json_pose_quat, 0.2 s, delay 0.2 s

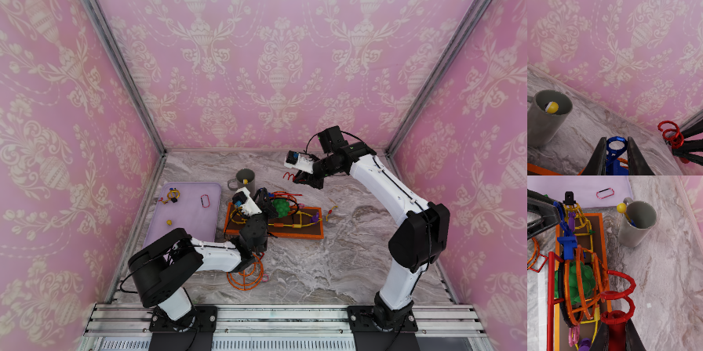R 383 -58 233, 22 60 -77, 97 -19 13, 14. L 333 65 224, 100 -7 4, -8 -80 59, 19. Camera -120 58 882, 63 0 -78, 0 -100 0
{"right": {"position": [0.383, -0.058, 0.233], "rotation": [0.167, -0.713, -0.614, -0.296], "gripper": 0.014}, "left": {"position": [0.333, 0.065, 0.224], "rotation": [0.249, 0.667, 0.192, 0.675], "gripper": 0.019}}

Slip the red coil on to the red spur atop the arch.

{"right": {"position": [0.383, -0.058, 0.234], "rotation": [0.168, -0.712, -0.614, -0.296], "gripper": 0.000}, "left": {"position": [0.333, 0.065, 0.212], "rotation": [0.235, 0.680, 0.178, 0.671], "gripper": 0.000}}
